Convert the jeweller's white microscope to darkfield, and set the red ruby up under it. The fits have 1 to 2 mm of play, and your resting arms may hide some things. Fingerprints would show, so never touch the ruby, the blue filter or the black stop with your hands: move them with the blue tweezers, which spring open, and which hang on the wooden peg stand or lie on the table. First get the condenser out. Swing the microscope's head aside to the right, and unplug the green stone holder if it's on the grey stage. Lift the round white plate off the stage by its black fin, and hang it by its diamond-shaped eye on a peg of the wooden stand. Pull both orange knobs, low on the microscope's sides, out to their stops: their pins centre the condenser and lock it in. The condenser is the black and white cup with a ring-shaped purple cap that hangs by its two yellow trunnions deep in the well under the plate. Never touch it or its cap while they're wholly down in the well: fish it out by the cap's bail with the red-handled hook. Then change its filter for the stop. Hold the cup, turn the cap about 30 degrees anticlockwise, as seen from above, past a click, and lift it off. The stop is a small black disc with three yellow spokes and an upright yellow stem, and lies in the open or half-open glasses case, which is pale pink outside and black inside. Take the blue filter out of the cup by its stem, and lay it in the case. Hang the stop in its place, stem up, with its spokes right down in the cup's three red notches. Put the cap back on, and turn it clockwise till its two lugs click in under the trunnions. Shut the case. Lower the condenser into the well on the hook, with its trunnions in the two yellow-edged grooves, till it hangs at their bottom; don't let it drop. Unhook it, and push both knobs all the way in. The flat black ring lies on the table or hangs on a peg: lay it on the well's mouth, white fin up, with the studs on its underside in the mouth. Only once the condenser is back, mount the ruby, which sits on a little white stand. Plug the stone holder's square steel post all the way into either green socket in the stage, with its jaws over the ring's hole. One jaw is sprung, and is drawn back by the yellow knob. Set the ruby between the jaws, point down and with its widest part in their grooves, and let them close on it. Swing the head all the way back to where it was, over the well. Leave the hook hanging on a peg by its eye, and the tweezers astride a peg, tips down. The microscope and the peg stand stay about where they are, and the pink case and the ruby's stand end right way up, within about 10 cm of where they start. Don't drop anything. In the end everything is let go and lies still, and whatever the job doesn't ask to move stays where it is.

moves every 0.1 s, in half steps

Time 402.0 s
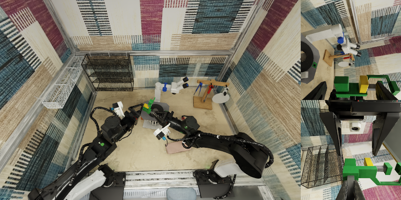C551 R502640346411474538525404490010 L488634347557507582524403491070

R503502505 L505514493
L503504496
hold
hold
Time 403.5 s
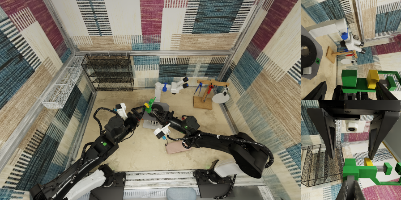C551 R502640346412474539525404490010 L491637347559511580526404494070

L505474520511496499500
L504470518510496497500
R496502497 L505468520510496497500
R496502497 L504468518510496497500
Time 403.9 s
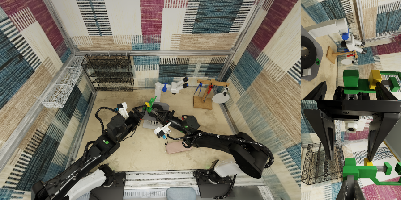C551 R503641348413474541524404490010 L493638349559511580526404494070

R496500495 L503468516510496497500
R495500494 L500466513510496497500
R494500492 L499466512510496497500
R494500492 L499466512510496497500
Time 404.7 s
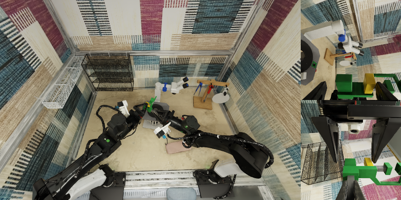C551 R502640346412474539525404491010 L493634350558507581526404491070

R496502495 L495488503
R507500514500508500491 L498502501
R511500522498512501491 L499510498
R511500522498512501491 L501512497
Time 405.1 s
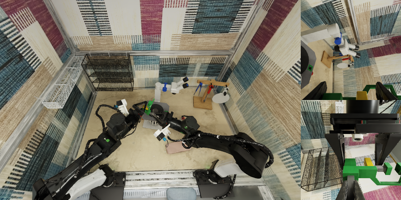C551 R501641344410474535524403490010 L493632351557505582524404489070

R510500520498510501491 L501512497
R508500516498508501491 L501510497
R506500513498506501491 L501512497
R504500507 L501510497
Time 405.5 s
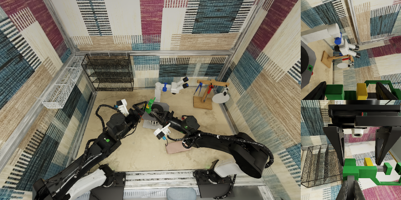C551 R502640346411474538524404490010 L493632351557505582525404489070

L499510498
L499510498
L499508498
L499506498
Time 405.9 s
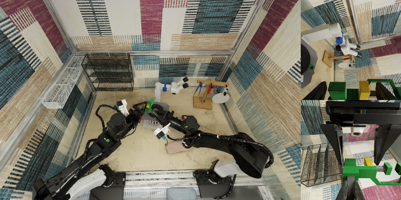C551 R502640346412474539524404490010 L493633351557506582525404490070

hold
hold
hold
hold
L500504500
L501504502
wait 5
L500500500500500500477
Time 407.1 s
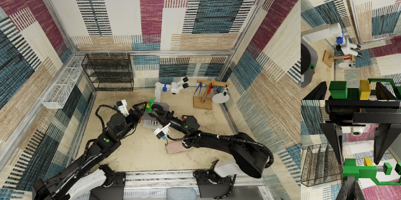C551 R502640346412474539524404490010 L493633351557507582525404490065

L500500500500500500477
L500500500500500500488
hold
L500500500502502499495
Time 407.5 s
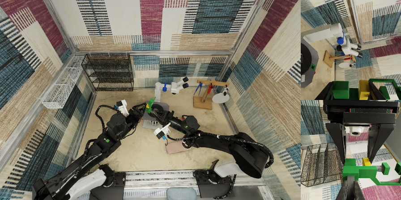C551 R502640346412473539525404490010 L492634351556507582526404491047

L500502500502502499495
L500504500502502499492
L500502500502502499494
L500502500504504498492
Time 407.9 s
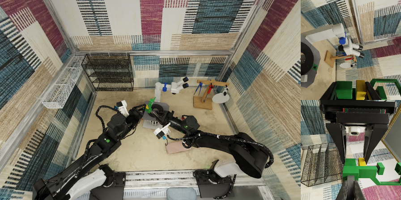C551 R502641347412474539524403490010 L492636351556508582526404491039

L500502500504504498494
L502498499504504498492
R498496496 L501496497504504498493
R500496496 L501496497504504498493
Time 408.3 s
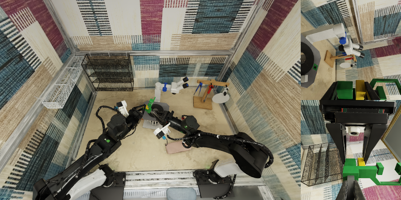C551 R502641347412475539524403490010 L492636351556507582526404491037

R500496496 L501496497
R501496497 L501494497
R501496497 L501494497
R501496497 L501494497
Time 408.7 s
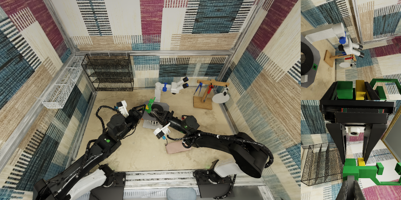C551 R502641347412475539523403490010 L492636351557507582525404491037

R501496497 L501494497
R502496499 L501494497
R502496499 L501494497
R502496499 L502494499
R501496497 L502496499
L502496499
L502496499
L502496499
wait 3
R500500500500500500521
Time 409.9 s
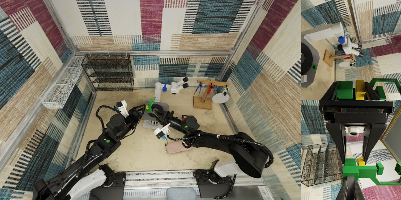C551 R502641347412474539524403490012 L492636351558506581525404489037

R500500500500500500521
R500500500502500499517
R499506503505502496500 L497500504
R512512497504502494500 L497500504
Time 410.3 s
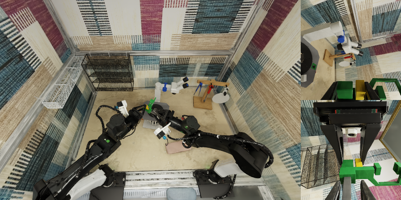C551 R503639346412472538526404491030 L492636351559506581526404489037

R522516491504502494500 L497500504
R531520487504502494500 L497500504
R524522490502502495500 L497500504
R519522493502502495500 L496500502
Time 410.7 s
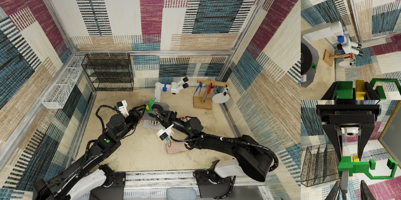C551 R506640344412472538526404490030 L492636351559506581525404488037

R517522494502502495500
R521524492501502493500
R521520492
R519520493
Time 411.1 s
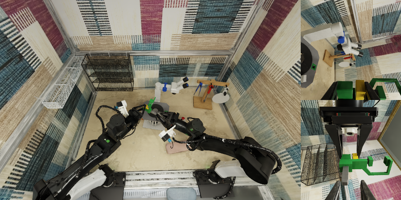C551 R509640343412472538526404489030 L492636351558506581525404489037

R517524494
R514526497499502494500
R510522497
R506518499
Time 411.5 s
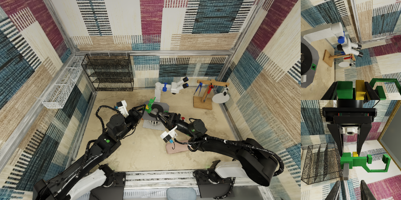C551 R510641342412472537526404489030 L492636351558506581525404489037

R504518500
R504520500
R503520501
R504516503
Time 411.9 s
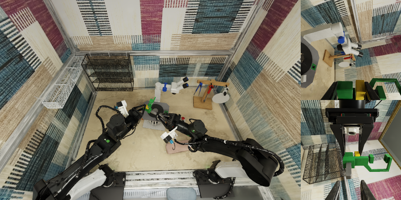C551 R511642342411473538525404490030 L492636351558506581525404489037

R502508504
R501506502
R500506500
R500504500
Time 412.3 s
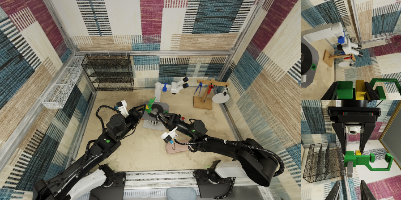C551 R511643342411473538524404489030 L492636351558506581525404489037

hold
hold
hold
R498504501
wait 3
R519502515488508508500 L500508513505496515490
R540504532479518517500 L501518524510494529490
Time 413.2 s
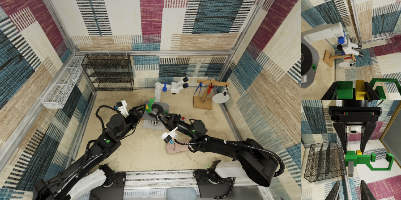C551 R512644343412474540524403491030 L492636351557506582527404489037

R558506545469526524500 L501524535512492543490
R566496553466530530500 L502526541516492550504
R568488553466532535500 L499518543518492551500
R571484554467532536500 L497510544521490552490
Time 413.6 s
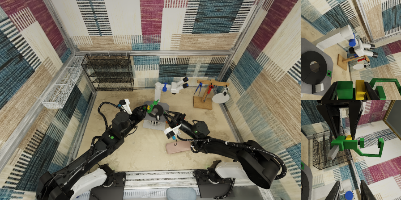C551 R520647350421475556532405503030 L493643356553515584548413485037

R572490556465534537506 L495508545522490554490
R572492556465534537506 L496508546520490555504
R572498556462534536500 L495510545520490555500
R573504558459534535500 L495510545520490555490
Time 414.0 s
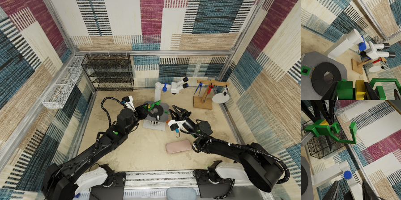C551 R530646358435474571547412511035 L493646362545520587568430481037

R573510558459534534500 L495512545520490555490
R571512559459532534500 L496510546520490555504
R571510559459532534500 L496506546522490554500
R568504558459534535500 L497500548524490553490
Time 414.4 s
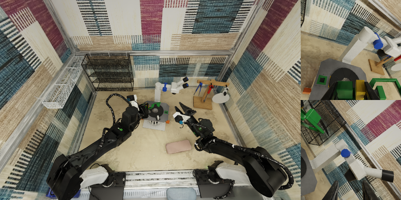C551 R541649366450483585560422520035 L492653368535527590586452481037

R566494559462534536505 L497496548525490552490
R566492559464534535505 L499494547525490552504
R568496558463534534500 L500492547526492549500
R567500556463532534500 L501490544525492548490
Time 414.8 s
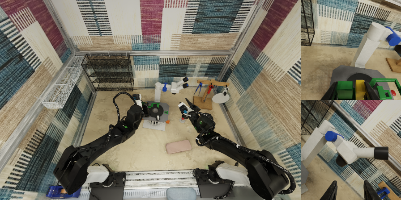C551 R551650374467494594573436522039 L491657374525527593595477481037

R567500554463532534500 L502490541523492542490
R567500552463532534500 L502488537520492537504
R566502553463532534500 L505492529518494527500
R564508553463532534500 L504498522515496517490
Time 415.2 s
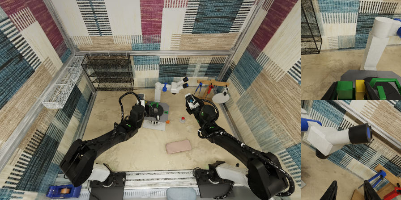C551 R561649382482507598585451519039 L491659378519525595598496482037

R561516552460532533506 L506504517512498510490
R561522552458532532506 L503516512507498505504
R557524548459534531500 L504526507504498505500
R552524543460534533500 L502532504501498506490
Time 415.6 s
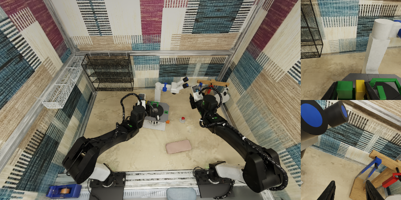C551 R570651390495524597593466514044 L491660380518521596598498482037

R548530539459534531500 L502524504
R546532535459534531500 L502514504502500504504
R545532534461534530500 L504510503
R544532532461534530500 L503514501499500503490
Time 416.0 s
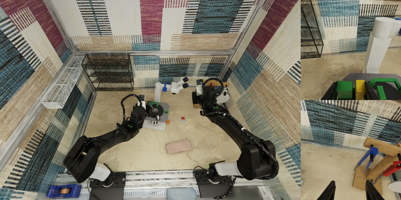C551 R577654395504543590598482504044 L491660380517520596598498483037

R543530528463534529505 L503514501
R536528525468530525505 L503516501
R531526518470526521500 L503516501497500504504
R520520510480518514500 L503512501
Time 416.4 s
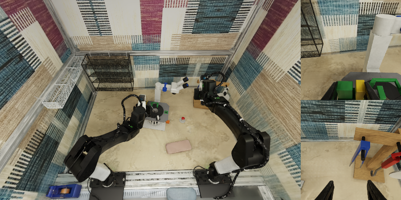C551 R582658399510557582599493493048 L491662380517521596598499483037

R518516509484516512500 L500504500499500503490
R514512511486514511500
R515508517487514511500 L500498500500500500504
R514508520487514511500
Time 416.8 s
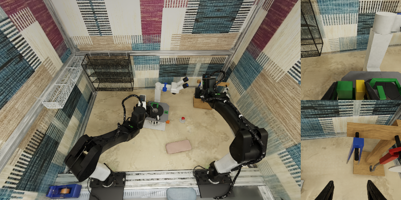C551 R585659400512563577599496487048 L492663380517522596598500482037

R512510516486512511500 L500498500500500500490
R512510516487512511500
R508506512491508509500
R504506507495504507500 L500498500500500500504
